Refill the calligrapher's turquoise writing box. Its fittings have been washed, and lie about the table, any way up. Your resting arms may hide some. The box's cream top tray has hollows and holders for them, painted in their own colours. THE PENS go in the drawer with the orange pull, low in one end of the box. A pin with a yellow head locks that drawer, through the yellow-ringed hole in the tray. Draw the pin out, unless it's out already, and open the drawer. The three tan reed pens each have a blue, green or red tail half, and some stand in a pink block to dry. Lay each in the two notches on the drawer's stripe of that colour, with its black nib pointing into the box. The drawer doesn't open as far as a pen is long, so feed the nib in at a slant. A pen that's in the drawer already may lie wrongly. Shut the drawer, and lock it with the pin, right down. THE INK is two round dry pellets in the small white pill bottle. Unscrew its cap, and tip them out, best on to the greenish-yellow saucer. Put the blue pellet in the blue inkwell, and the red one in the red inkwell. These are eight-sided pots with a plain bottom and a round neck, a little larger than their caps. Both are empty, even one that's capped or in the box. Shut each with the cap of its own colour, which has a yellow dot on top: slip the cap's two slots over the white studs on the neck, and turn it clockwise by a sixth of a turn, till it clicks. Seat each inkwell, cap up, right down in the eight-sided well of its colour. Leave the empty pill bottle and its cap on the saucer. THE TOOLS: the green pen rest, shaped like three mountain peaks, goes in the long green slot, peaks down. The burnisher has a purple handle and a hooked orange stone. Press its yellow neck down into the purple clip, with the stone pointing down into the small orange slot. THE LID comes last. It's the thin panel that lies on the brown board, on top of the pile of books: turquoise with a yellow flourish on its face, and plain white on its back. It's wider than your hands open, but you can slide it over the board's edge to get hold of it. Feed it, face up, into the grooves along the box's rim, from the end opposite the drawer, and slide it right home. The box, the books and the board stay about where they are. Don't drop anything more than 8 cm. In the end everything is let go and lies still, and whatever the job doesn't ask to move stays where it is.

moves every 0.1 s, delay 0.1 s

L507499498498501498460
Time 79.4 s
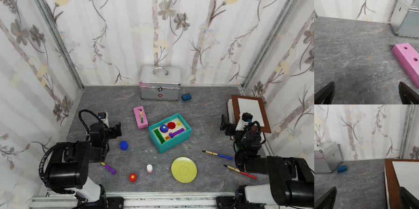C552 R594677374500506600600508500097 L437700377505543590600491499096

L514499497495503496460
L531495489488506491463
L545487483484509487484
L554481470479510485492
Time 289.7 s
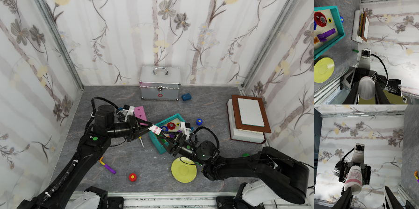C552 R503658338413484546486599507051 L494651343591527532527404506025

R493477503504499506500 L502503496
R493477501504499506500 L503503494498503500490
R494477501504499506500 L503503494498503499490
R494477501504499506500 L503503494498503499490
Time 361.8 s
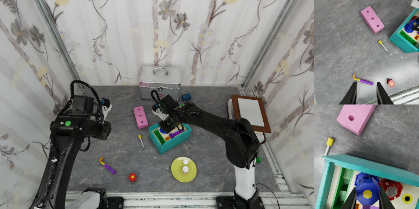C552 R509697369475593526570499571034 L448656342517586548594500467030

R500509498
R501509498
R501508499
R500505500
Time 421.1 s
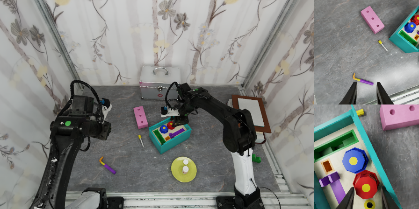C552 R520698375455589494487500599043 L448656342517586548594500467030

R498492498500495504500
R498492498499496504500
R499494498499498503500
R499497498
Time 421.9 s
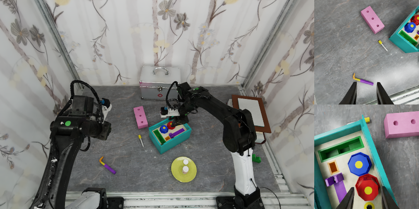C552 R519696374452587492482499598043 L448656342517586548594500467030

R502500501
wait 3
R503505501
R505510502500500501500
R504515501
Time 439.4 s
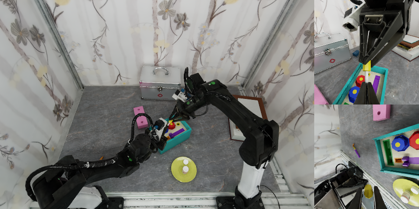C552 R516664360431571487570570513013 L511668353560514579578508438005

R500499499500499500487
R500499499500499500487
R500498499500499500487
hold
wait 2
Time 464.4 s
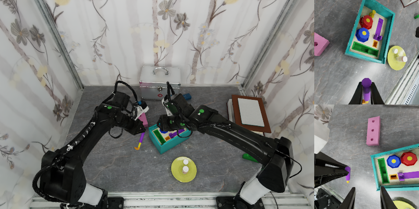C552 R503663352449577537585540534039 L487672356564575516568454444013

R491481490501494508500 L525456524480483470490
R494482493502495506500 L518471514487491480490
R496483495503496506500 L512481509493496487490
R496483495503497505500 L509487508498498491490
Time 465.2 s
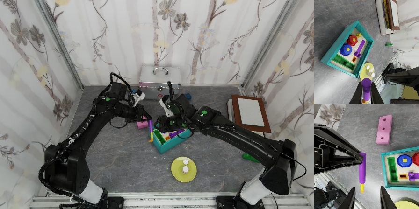C552 R501659349441573534580545539039 L493662361578561515562429466013

R499498500 L503494506502501497490
L502497503
hold
hold
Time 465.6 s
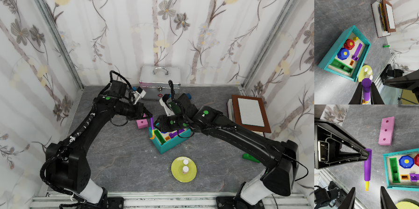C552 R501658349441573534580546540039 L493661362580558515560428464013

hold
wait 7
R490510506
R481520510500502499500
R478526513
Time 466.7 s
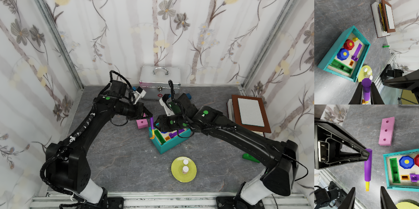C552 R499659350440573534579546540039 L493661362580558515560428464013

R480529510
R487518508
R492509507
R496507504
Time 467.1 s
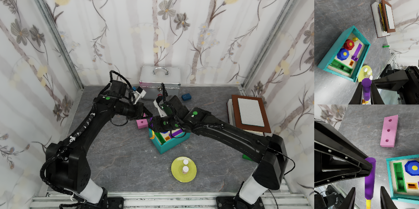C552 R494665352441573534579546540039 L493661362580558515560428464013

R497508503
R498508502
R498509502
R499508502
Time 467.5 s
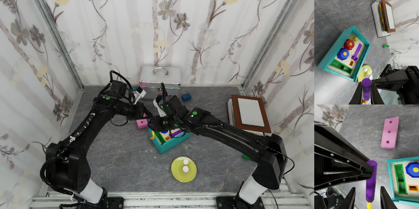C552 R494665353440572534579546540039 L493661362580558515560428464013

R499508502
R499507501
R499505500
R500502499
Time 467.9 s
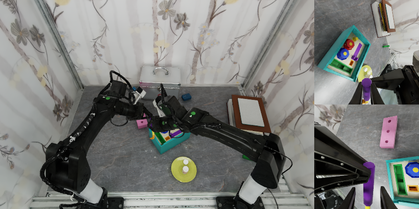C552 R493666353442574535580545538039 L493661362580558515560428464013

hold
hold
R501501500499500500460
R501501499499500500461
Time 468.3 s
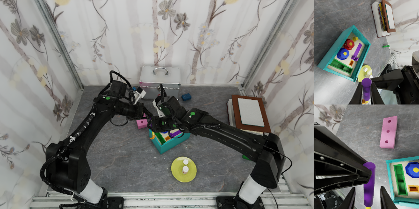C552 R493666353442573535581545538017 L493661362580558515560428464013

R501501499499500500481
R500501499500499500486
R500501499500499500486
R500500499500499500486
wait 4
L499500500500499501517
L499500500500499501517
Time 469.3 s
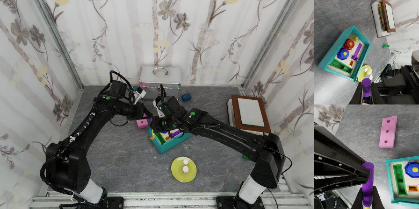C552 R493667353442574535581545538014 L493661362580559515560428464015

L499500500500499501514
hold
hold
hold
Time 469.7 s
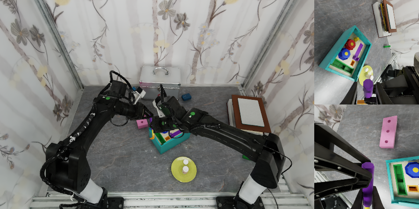C552 R493667353442574535581545539014 L493661362579559516561429465029

L498497499
L496495499
L490490497
L484485497
R504503503496505500490 L480479497
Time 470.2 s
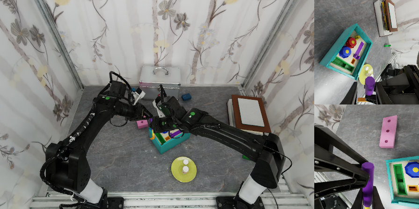C552 R493667353441573534580546539014 L491662361578561514561428467029

R508506506493509499490 L478473496504501498500
R518513511484520498490 L483475495504502498500
R527520516476530496490 L490477493504503497500
R536524521469541495490 L498480492504504497500
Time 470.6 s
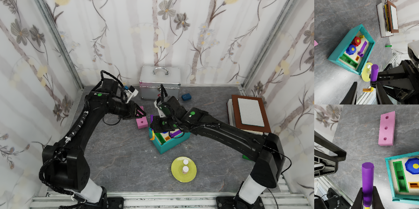C552 R496669355446577533584549524014 L484659361577562516563429469029

R543526521466547494490 L500482494504503497500
R548526515465552493490 L501482496504503497500
R551525510466554492490 L502482498505502497500
R552524504467555490490 L502482499505502497500
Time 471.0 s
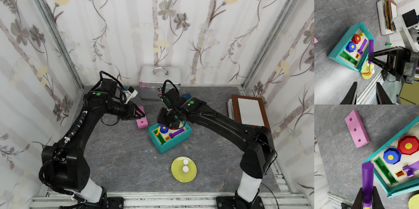C552 R509676364465590526582543463014 L484659360577562514563429468029

R553523501469554488490 L502483499505502496500
R548527497472548486490 L501484499505502497500
R543531494474541484490 L501488498503501498500
R532536491477528483490 L501493499
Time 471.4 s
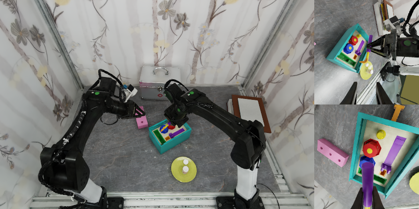C552 R519682366481597516562525426014 L484655360579559516561429465029

R524539490480519482490
R518532490485511485490
R516523490488507487490 L500503500
R514510492492504491490 L500502500
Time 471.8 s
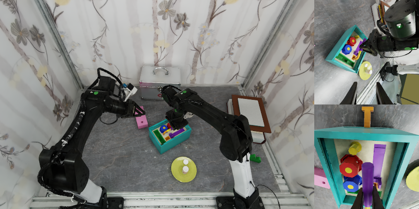C552 R522694365493600502553506416014 L484654360579559516560429464029

R512502495495503493490 L500502500
R511500495497503494490 L500502500
R511501495497503493490 L500502501
R511501495497503494490 L500502500
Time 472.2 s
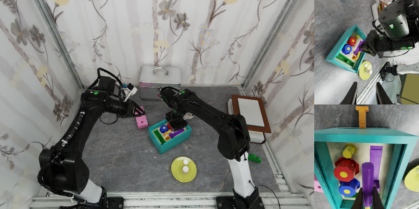C552 R522694365493600501553504415014 L484654360579559516560429464029

R511501495497502494490 L500502500
R510502496497502494490 L500502500
R508502497497501495490 L500502500
R505502498498501497490 L500502501
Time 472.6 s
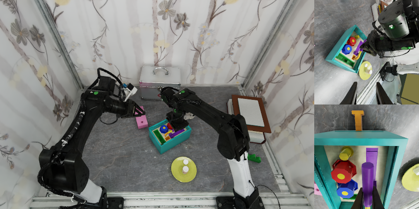C552 R524694364498600500551501414014 L484654360579559516560429464029

R504501498 L500502501
R502500499 L500502501
L500502501
L500502501
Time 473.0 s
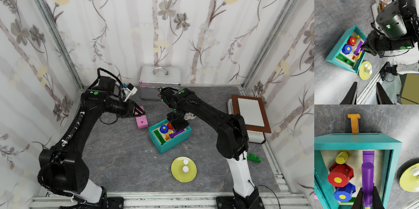C552 R525694364499600498551499414014 L484654360579559516560428465029

L500502501
R502501500
R505502500501500499490 L499502501
R506502500
R503502501
R499501503
R497500503503499501490
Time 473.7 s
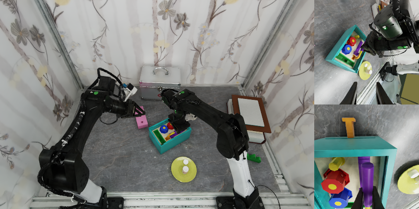C552 R527697364502600497550497414014 L484654360579559516560428465029

R497499503503499501490
R497498502
R498498502
R498498502
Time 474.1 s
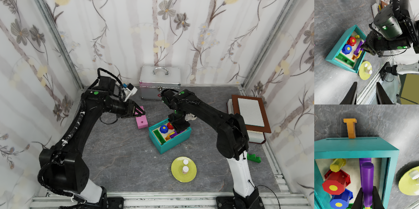C552 R527697364502600498550497413014 L484654360579559516560428465029

R498497501
R498496501
R499496501
R500495501
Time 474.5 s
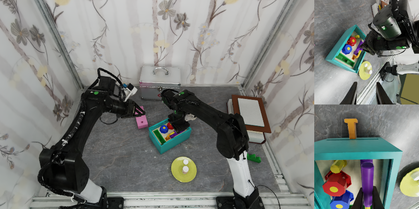C552 R527697365502600499550498413014 L484654360579559516560428465029

R500495500
R500496500
R500497499
hold
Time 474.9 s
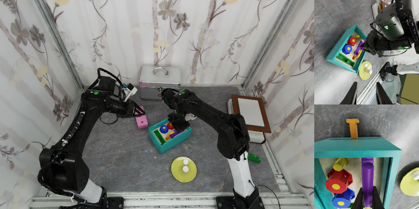C552 R526696365501600500550500413014 L484654360579559516560428465029

hold
hold
R500504499
R500507499
R500509499
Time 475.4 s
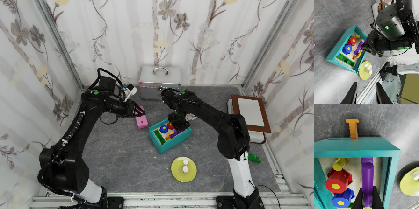C552 R527697364501600499550499413014 L484654360579559516560428465029

R499509501
R498508501500499501490
R498509500
R498509500
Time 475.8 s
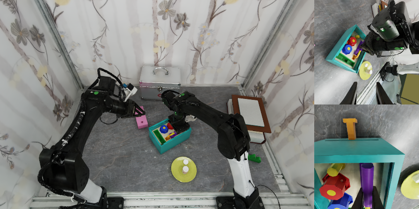C552 R527700364501600499550499414014 L484654360579559516560429465029

R498509500
R499509499
R499511499
R499512500499500499490
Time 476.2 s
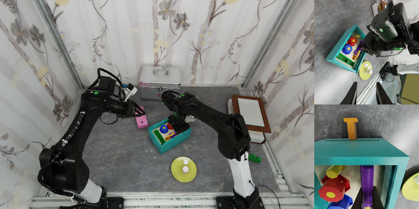C552 R527700364500600500551500414014 L484654360579559516560429465029

R499512501
R499511500
R499511500
R499511500
R499511500
R499511500
R499511500
R499510500
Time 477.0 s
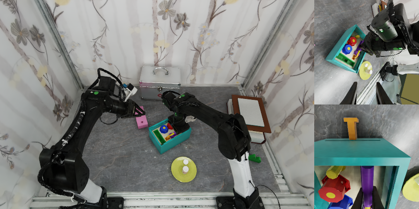C552 R527701365500600500551500414014 L484654360579559516560429465029

R499508500
R499503500
R499503500
R499503500
R499503500
R499503500
R499503500
R499503500
R499503500
R499503500
R499503500
R499502500
R499501500
R499501500501500500514
R499501500501500500513
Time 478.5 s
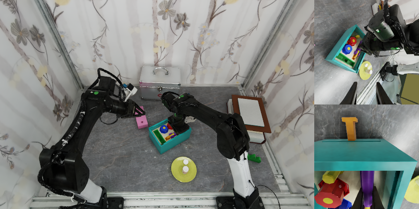C552 R527702365501600500551499414015 L484654360579559516560429465029

R499501500500500500512
R502501496
R502501496
R502501495
R502499496
R502496496
R501485496
R501475496
